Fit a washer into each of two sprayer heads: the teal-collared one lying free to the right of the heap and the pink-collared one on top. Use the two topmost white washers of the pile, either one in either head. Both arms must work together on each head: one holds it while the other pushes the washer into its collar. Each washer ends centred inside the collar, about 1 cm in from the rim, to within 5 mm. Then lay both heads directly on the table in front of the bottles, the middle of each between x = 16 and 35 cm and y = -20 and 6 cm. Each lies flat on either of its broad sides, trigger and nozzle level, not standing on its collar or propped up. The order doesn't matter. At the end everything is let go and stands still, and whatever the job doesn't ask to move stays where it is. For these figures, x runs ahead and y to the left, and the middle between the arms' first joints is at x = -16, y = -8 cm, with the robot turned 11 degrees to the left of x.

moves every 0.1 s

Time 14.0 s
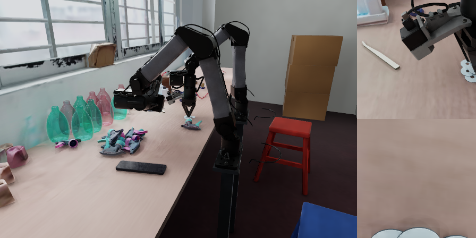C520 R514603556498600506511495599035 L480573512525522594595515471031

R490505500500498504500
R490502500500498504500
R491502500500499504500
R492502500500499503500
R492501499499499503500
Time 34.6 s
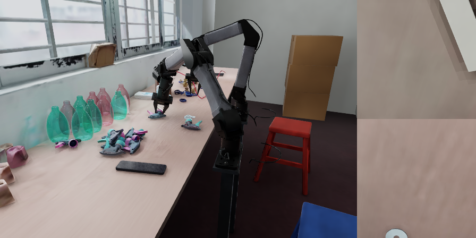C520 R522581577495600504600505494034 L476604558478596517598522501031

L502506496
L502506496
L502506496
L501503498499500499490
L500500500500500500490
L500500500500500500514
L500501500500500500514
L501501500500500500513
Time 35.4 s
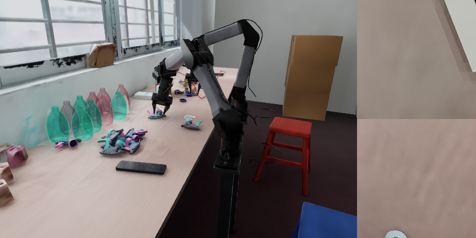C520 R522581577495600504600505494034 L476604558477596517597523501043

hold
L502499500
L502499500
L502490501500501499506
L501480502500501499506
L501468503501501499506
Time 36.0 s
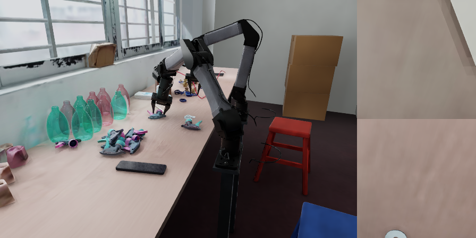C520 R522581577495600504600505494034 L476604558477596515597523502049

L501457503
L505440500
L509427496504501500500
L519435484504501498500
L528438476506501497500
